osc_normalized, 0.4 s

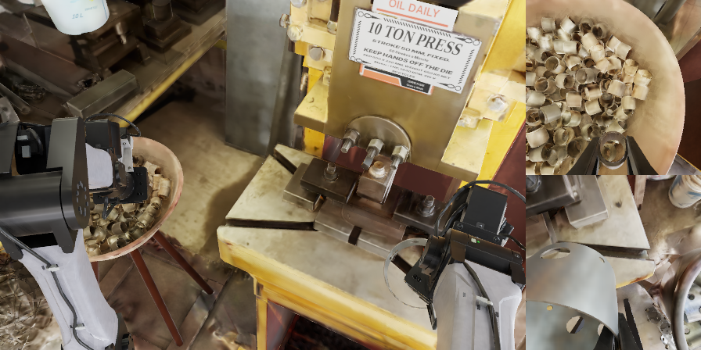R 308 -203 136, 41 -13 -90, -32 -95 -1, 4. L 329 416 14, 49 27 -83, 52 -85 3, 26. Camera -87 -100 757, 59 30 -76, 45 -89 0

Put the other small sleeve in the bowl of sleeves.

[0.190, -0.175, -0.057, 0.116, 0.478, -0.179, 1.00, -0.062, 0.028, -0.334, -0.040, 0.073, 0.057, 0.68]
